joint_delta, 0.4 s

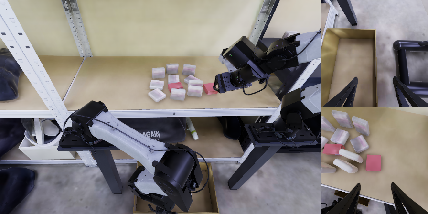R joints 56 60 25 -26 25 35, 189 -152 552, 59 14 -79, 25 -97 2, 66. L joints -124 182 51 76 -18 -25, -125 33 184, -5 -62 -79, -100 6 1, 77. Camera -319 124 961, 70 -5 -72, -4 -100 2

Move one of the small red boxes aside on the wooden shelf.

R472606464679503469501 L531495590300566505499
